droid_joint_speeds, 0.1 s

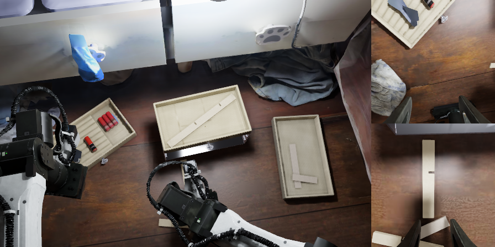R joints 52 100 57 -34 16 47, 248 -13 39, 36 0 -93, 5 -100 2, 39. L joints 3 98 92 -84 0 18, 306 266 180, -1 0 -100, -26 -97 0, 60. Camera 143 26 967, 32 -5 -95, -14 -99 0

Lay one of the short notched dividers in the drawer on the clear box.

[0.00, 0.01, 0.04, -0.03, 0.02, 0.02, 0.58, 0.00, 0.00, 0.00, 0.00, 0.00, 0.00, 0.36]
